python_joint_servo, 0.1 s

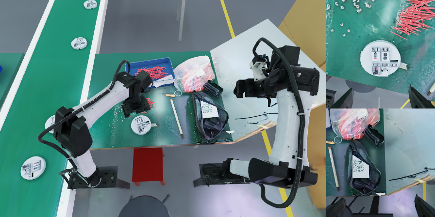R joints -13 78 99 -85 -6 -11, 274 -353 299, 45 1 -89, -1 -100 -1, 92. L joints -37 107 93 -76 1 -57, 277 100 121, -1 0 -100, 36 -93 0, 73. Camera -82 -19 855, 46 0 -89, -3 -100 -1
right.servo_j([-0.230, 1.366, 1.728, -1.491, -0.105, -0.189])
right.gripper.move(0.092)
left.servo_j([-0.642, 1.870, 1.618, -1.333, 0.017, -1.002])
left.gripper.move(0.073)

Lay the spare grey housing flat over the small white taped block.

finish()
